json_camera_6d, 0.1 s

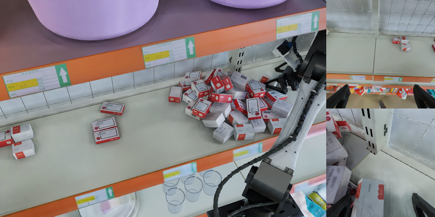R 361 -104 1059, -66 4 75, 59 -60 55, 89. L -447 179 514, -28 -23 93, 94 -28 21, 93. Camera 737, 0 -68 -73
{"right": {"position": [0.361, -0.104, 1.059], "rotation": [-0.473, -0.800, -0.370, 0.586, -0.599, 0.546], "gripper": 0.089}, "left": {"position": [-0.447, 0.179, 0.514], "rotation": [-0.217, -0.931, -0.293, 0.936, -0.284, 0.210], "gripper": 0.093}}

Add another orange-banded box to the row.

{"right": {"position": [0.362, -0.102, 1.060], "rotation": [-0.483, -0.798, -0.362, 0.585, -0.601, 0.545], "gripper": 0.090}, "left": {"position": [-0.447, 0.179, 0.514], "rotation": [-0.216, -0.931, -0.293, 0.936, -0.284, 0.210], "gripper": 0.093}}
